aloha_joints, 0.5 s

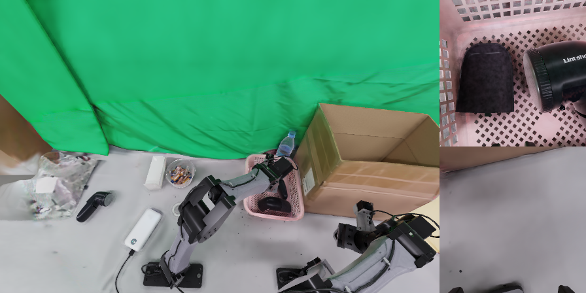R joints -62 49 51 -79 -14 -44, 108 -337 152, 32 -7 -94, -28 -96 -2, 67. L joints -50 115 87 -37 -16 -35, 343 -104 73, 47 -12 -87, -22 -98 2, 18. Camera -66 78 817, 63 1 -78, 4 -100 1
[-0.877, 2.013, 1.518, -0.641, -0.274, -0.605, 0.20, -1.081, 0.852, 0.894, -1.372, -0.236, -0.760, 0.73]

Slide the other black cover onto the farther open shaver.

[-0.840, 2.143, 1.543, -0.541, -0.244, -0.579, 0.19, -1.081, 0.852, 0.894, -1.372, -0.236, -0.760, 0.73]
